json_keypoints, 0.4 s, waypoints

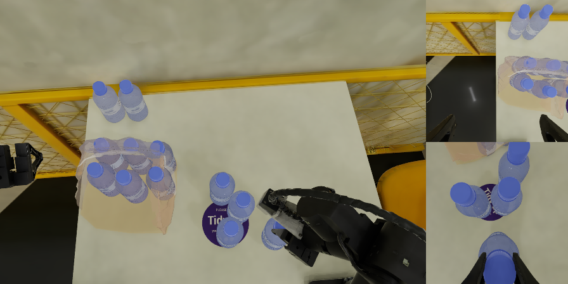R 147 -129 180, 30 42 -86, 81 -59 -1, 30. L 277 353 309, 48 -1 -88, 0 -100 2, 93. Camera 68 14 821, 39 -3 -92, -7 -100 0
{"right": {"points": [111.5, -179.7, 282.5, 126.7, -114.5, 179.9, 167.3, -144.2, 179.3]}, "left": {"points": [219.3, 354.9, 414.3, 277.1, 296.6, 310.0, 277.2, 409.8, 308.2]}}

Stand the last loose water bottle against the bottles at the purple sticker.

{"right": {"points": [113.2, -162.3, 284.2, 146.8, -100.9, 186.2, 162.8, -112.9, 186.2]}, "left": {"points": [219.3, 354.9, 414.4, 277.1, 296.6, 310.2, 277.2, 409.8, 308.4]}}
